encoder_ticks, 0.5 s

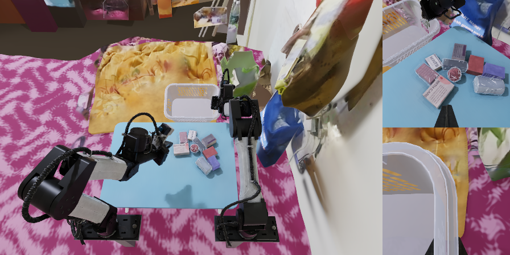R joints 3 159 107 10 -5 7, 642 -180 4, 73 13 -67, 3 -99 -15, 15. L joints -25 83 18 31 18 10, 289 39 165, 59 -61 -53, -71 -70 2, 0. Camera -150 -42 952, 55 0 -83, 1 -100 1
2082,3858,3262,2166,1991,2131,15,1765,2994,2256,2404,2249,2167,0

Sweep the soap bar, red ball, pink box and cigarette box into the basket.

2084,3857,3234,2192,1996,2132,0,1731,3064,2236,2500,2272,2179,0
